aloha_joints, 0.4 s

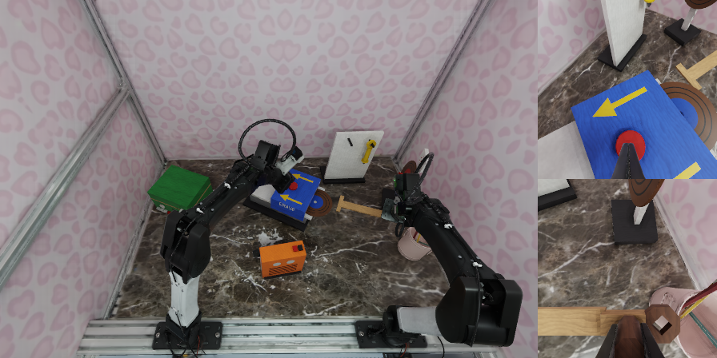R joints -4 78 62 -44 17 14, 331 -374 161, 45 -31 -84, -40 -91 13, 20. L joints -31 113 102 -33 19 18, 441 -20 215, 42 -64 -65, -84 -55 0, 0. Camera -111 64 887, 64 -1 -77, -1 -100 0
[-0.537, 1.966, 1.788, -0.574, 0.331, 0.314, 0.00, -0.078, 1.357, 1.079, -0.769, 0.292, 0.239, 0.21]

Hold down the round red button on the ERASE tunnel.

[-0.537, 1.966, 1.789, -0.574, 0.331, 0.314, 0.00, -0.123, 1.342, 1.136, -0.925, 0.268, 0.480, 0.00]
